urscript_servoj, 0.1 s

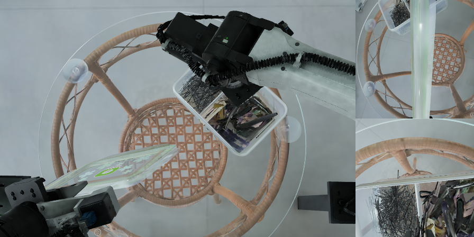R joints 60 115 95 -73 14 111, 223 -101 108, 20 -17 -97, -77 -64 -5, 12. L joints -111 71 73 -73 -37 -29, 7 135 250, 47 -46 -76, -88 -34 -33, 11. Camera -8 -6 854, 20 1 -98, 2 -100 -1
servoj([1.0437, 2.0047, 1.6654, -1.2780, 0.2530, 1.9352]) # right
rq_move(222) # right
servoj([-1.9360, 1.2408, 1.2759, -1.2749, -0.6432, -0.5099]) # left
rq_move(226) # left

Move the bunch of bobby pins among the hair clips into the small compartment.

servoj([1.0526, 2.1596, 1.8280, -1.3234, 0.2663, 1.8830]) # right
rq_move(255) # right
rq_move(255) # left
